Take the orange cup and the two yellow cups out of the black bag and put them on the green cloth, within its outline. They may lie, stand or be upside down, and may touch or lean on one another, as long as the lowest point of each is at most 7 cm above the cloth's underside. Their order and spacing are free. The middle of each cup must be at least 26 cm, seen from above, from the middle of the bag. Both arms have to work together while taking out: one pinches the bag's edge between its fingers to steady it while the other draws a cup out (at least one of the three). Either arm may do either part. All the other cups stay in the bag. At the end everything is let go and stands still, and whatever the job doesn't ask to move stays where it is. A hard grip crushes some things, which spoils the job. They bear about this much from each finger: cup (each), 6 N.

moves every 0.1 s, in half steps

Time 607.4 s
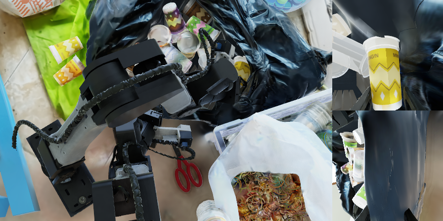C577 R502739307532557576486582444034 L551739323565568534576442469044

L499512497496502500495
L499512497496502503495
L499508497497500501495
L499506497
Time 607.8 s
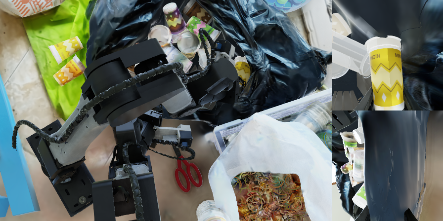C577 R502739307532557576486582444034 L551739324565568534576442469038

L497506496
L497506496
L497506496
L485488490
L472470484
L457446479
L450424480
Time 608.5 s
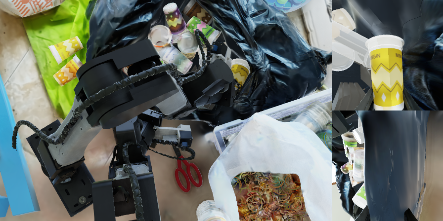C577 R502739307532557576486582444034 L547737321565569531576443469037

L450398493
L446388505
L444400510
L443418508499500506500
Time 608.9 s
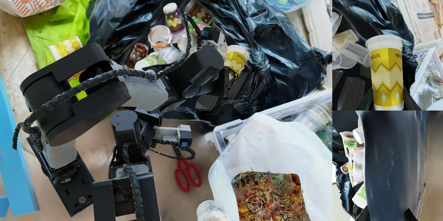C577 R502739307532557576486582444034 L542718323568565534574439470037

L454460498497502510500
L467490490497502512500
L479504488497502510500
L485502490
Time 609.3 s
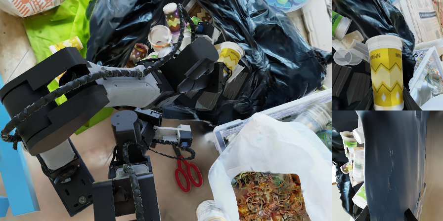C577 R502739307532557576486582444034 L538716323565569532576442471037

L491494496
L493490496
L495490497
L496490498
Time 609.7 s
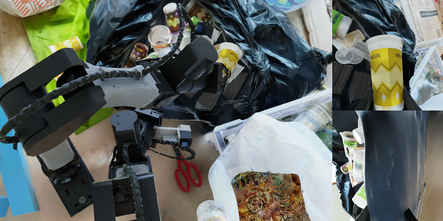C577 R502739307532557576486582444034 L538715322565569532576442471037

L496496498
hold
hold
hold
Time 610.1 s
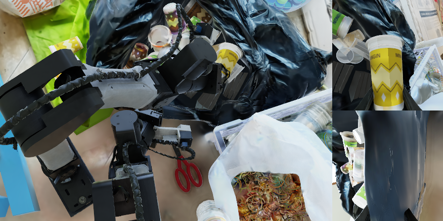C577 R502739307532557576486582444034 L537715322565569532576442470037

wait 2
L480490510504504500500
L458482517508506502500
L434480526511510505500
L423482529513512506500
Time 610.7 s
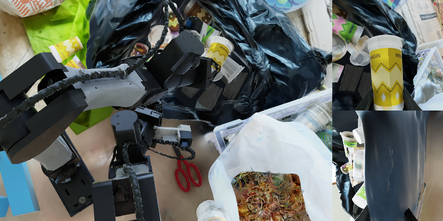C577 R502739307532557576486582444034 L530712326564568535576445467037

L421490524512516508500
L420500519511520510500
L422504518511522510500
L423506516511524510500
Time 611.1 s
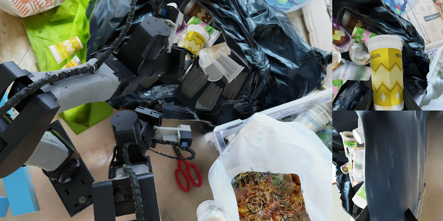C577 R502739307532557576486582444034 L515711332563568537577450461037

L448508506508522506500
L448506506508522506500
L445506509510522507500
L427504518511520505500
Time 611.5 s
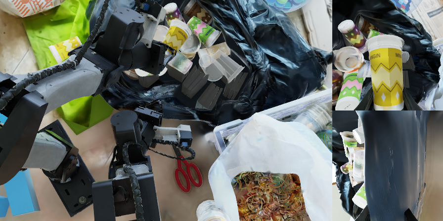C577 R502739307532557576486582444034 L504711335562569538577456454037

L448502510509520504500
L451504505509522504500
L448504506509524504500
L431502513511522505500
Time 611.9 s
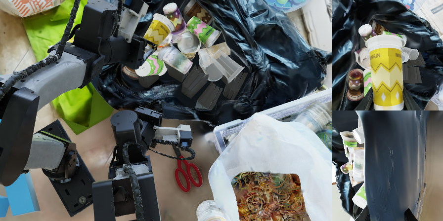C577 R502739307532557576486582444034 L493712339561569538576462448037

L448502510508520502500
L454498508508524502500
L451496514511524501500
L434494526513522502500
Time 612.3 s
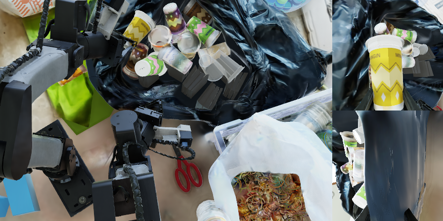C577 R502739307532557576486582444034 L481713342560570539575468442037

L455496520509520500500
L458496517509524500500
L454496517511526501500
L434496526511524501500
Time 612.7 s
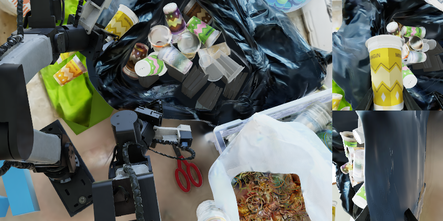C577 R502739307532557576486582444034 L471713346560570539572474436037

L453494519510520498500
L457496515510522498500
L454498513510522498500
L436498522510522498500
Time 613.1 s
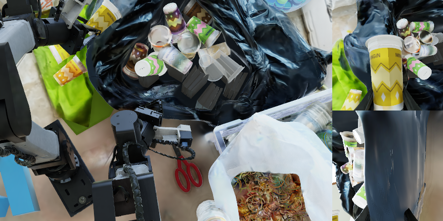C577 R502739307532557576486582444034 L460713350559570539569481430037

L451496518509518495500
L455496516509520495500
L454496513509520495500
L436498522511520496500
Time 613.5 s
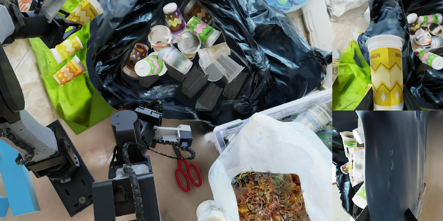C577 R502739307532557576486582444034 L449713354559570540565488425037

L452496516507516495500
L457504515510518494500
L456512512510520494500
L441520520512520495500
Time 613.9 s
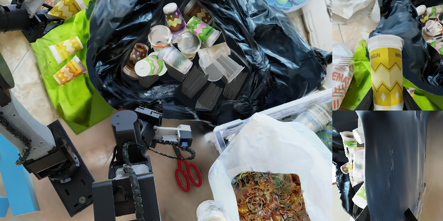C577 R502739307532557576486582444034 L438715358558570540560496420037

L455514514508516493500
L467526513505512489500
L472542511502510487500
L465560516500506487500
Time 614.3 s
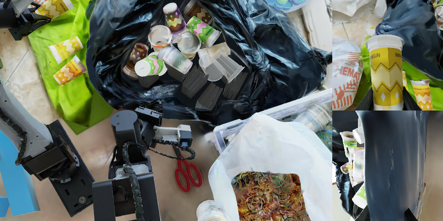C577 R502739307532557576486582444034 L429720361559570540556500417037

L472546511500504487500
L481550511500502487500
L484554514502502487500
L480574517502500487500
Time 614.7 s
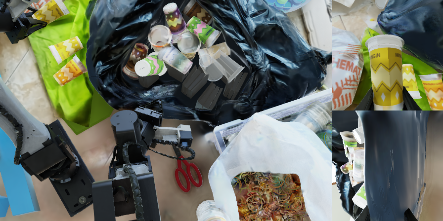C577 R502739307532557576486582444034 L425730363560571538554499416037

L485560513502500487500
L490562515502498487500
L495558520503500488500
L498562521503498488500
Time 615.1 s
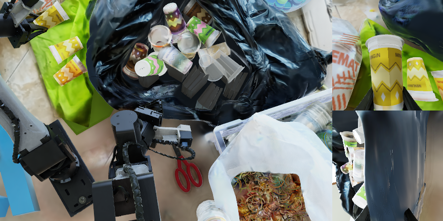C577 R502739307532557576486582444034 L422740364560571537554498416037

L504548511502498487500
L511538510503498488500
L513532511503498488500
L518536509502498487500
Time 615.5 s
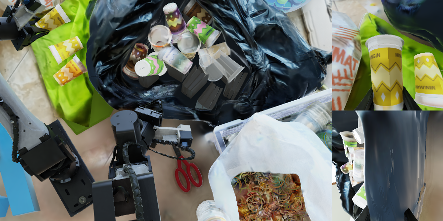C577 R502739307532557576486582444034 L421746366559571539554501416037

L521536503499498484500
L518530500497498483500
L518526500497498483500
L518524500499498484500
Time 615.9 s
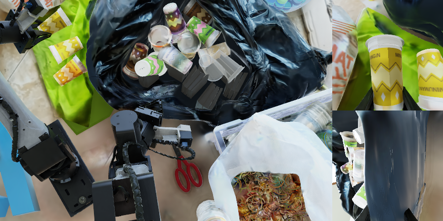C577 R502739307532557576486582444034 L421750365559571539554501416037

L516524503499498484500
L516524503499498484500
L517520502499498484500
L518514500498498486500
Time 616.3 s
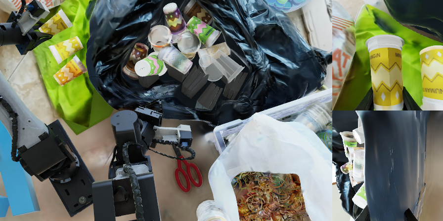C577 R502739307532557576486582444034 L421753366559570539554501416037

L517508502498498486500
L518506500497498483500
L519506498497498483500
L519506498497498483500
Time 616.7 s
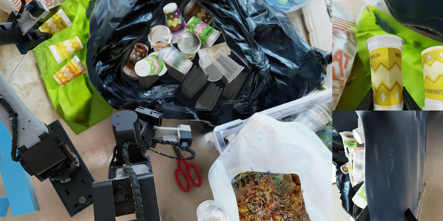C577 R502739307532557576486582444034 L422753366560569540555501416037

L518506495496498485500
L512502497496498489500
L510498498496500494500
L504498500
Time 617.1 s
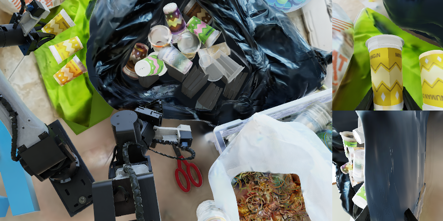C577 R502739307532557576486582444034 L423754366563567540555498417037

L504500497
L502502496
L500504496
L500504496
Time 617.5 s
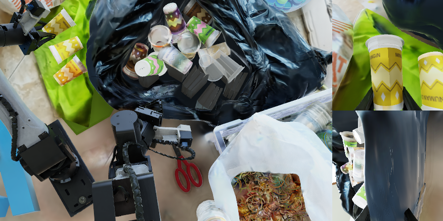C577 R502739307532557576486582444034 L424753366564566539555496417037

L499504497
hold
hold
R500500500500500500540 L498502499502500501510
R500498500500500500540 L498502499500500500510
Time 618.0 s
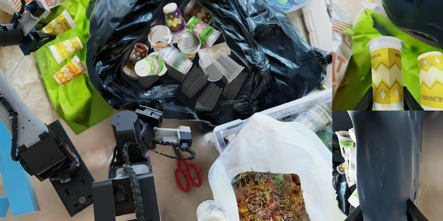C577 R502742305531561573487579440062 L424754366564566539555496417044

R500490504504500500532 L498502499502500501506
R501468521513502502512
R501466521515502501506
R501466521515502501500
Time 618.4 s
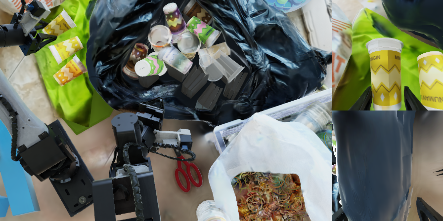C577 R502743304531562572487578439084 L424754366564566539555496417046

R501468521514502503500
R501472516511502501500
R496466500509502500500 L495480496
R492458485506502501500 L491462491
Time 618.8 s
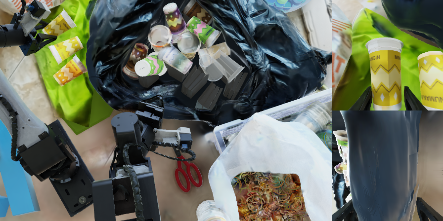C577 R502741305531560574486580441084 L424754365564566539555496416046

R484444463 L484432488
R477438451 L476402486
R474442445 L469384481501498503540
R476452444 L474384472502498501540
